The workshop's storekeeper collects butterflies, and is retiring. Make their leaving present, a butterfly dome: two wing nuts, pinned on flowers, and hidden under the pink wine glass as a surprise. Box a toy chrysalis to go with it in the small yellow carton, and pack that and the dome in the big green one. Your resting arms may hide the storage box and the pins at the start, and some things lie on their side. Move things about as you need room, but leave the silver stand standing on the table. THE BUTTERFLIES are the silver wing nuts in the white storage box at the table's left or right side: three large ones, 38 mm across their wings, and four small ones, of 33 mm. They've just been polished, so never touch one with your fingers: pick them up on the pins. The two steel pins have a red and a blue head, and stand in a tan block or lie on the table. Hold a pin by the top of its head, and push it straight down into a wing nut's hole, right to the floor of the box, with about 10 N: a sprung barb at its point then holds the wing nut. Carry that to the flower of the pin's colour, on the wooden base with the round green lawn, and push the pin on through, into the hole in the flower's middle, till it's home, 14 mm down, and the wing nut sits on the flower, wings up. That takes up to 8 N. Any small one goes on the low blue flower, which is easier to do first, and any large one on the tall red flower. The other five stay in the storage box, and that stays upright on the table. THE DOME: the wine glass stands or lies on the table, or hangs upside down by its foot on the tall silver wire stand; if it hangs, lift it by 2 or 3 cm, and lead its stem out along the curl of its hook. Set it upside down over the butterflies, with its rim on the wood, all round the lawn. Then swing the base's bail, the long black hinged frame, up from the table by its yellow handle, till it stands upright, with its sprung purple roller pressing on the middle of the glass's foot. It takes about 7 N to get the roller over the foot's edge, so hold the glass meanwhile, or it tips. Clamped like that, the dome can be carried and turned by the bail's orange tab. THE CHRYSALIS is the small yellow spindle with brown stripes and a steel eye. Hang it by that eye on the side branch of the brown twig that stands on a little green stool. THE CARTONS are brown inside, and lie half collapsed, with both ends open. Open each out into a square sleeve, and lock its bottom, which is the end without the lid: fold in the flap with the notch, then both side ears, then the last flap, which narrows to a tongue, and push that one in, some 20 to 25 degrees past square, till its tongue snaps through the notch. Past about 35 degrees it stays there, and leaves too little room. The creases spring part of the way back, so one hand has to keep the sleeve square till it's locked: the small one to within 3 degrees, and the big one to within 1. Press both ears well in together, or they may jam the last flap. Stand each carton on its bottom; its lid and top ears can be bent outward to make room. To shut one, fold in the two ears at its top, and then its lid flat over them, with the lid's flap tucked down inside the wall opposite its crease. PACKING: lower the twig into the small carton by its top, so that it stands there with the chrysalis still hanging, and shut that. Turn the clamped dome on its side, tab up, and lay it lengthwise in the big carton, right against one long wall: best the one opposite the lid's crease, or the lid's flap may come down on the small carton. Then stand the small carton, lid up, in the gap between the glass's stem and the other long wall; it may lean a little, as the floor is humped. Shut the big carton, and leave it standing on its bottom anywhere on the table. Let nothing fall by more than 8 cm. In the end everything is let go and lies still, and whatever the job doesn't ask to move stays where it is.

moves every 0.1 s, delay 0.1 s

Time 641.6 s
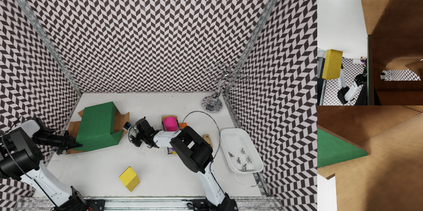C551 R458701348429563530541503591000 L398679327581559507486506599004

R532479501506494505500 L497506502503502503497
R519479500506495504500 L496509502504503505497
R507479500505496504500 L495512503505505508497
R498464501505497503500 L495515503506507509498
R497450500504497502500 L494517503507508511497
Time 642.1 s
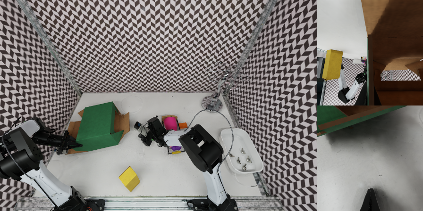C551 R467700349427562528538502593000 L398680327580560506488506599004

R498444501503498501500 L493517503507507511497
R493438509503498500500 L492518503508507512497
R490442515501498498500 L492519503509508512497
R494459511500498497500 L493516503508507511498
R492471514498497496500 L493511503507506510497
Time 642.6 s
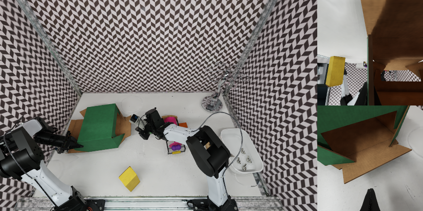C551 R463681354425560530535498594000 L397683327576564504493502600004

R492484515496496495500 L494507503507504508497
R488485520496496495500 L494505503506503508497
R494494514496497495500 L494505503506503507498
R498500509495498494500 L494505503506503507497
R498501506495498495500 L494505503506503507497
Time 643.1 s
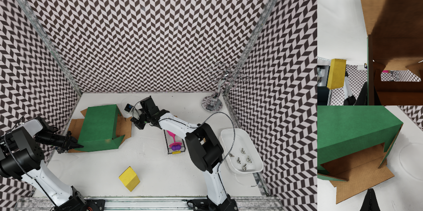C551 R459675361426562526531497595000 L397684327576565503494502600004

R496498509496498496500 L494505503506503507497
R497496509497498497500 L494505503506503507497
R498496507497498497500 L495505503506503507498
R499496506498498497500 L495504503505502506497
R498497505498499497500 L495504504504502505498
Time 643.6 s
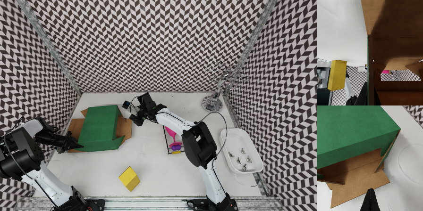C551 R456673365427565523529498596000 L397684327574567503496500600004

R499497505498499498500 L495504504504501503497
R498497505498499498500 L495504504504501503498
R500497503498499498500 L495504504504501503497
R501498502 L495504504504501503497
R502499500 L495504504504501503498
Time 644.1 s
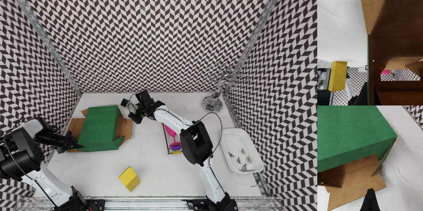C551 R455672367428566522528498596000 L397684327574567503496500600004

R502499500 L495504504503501503497
R502499500 L495504504503501503498
R502498501 L495504504503500503498
R502498501 L495504505503500503498
R501498501 L496504505503500503498
R501498501 L496504505503500503497
R501498501 L495504505503500503498
R501498501 L495504505503500503498
R501498501 L495504505503500503498
R501498501 L496504505503500502498
